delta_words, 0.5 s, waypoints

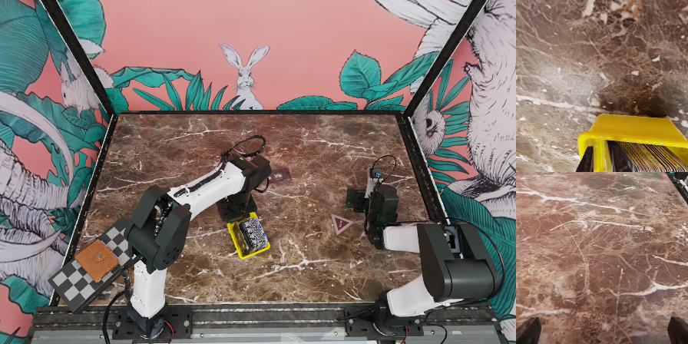R 361 843 477, 13 50 86, 99 -11 -8, 95. L -61 834 365, -14 99 -7, 91 15 38, 14. Camera 893, 1 84 54, 100 -1 0

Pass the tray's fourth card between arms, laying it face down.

R right 0 tipaway 0 L right 5 up 2 near 16 tipaway 0 close 7
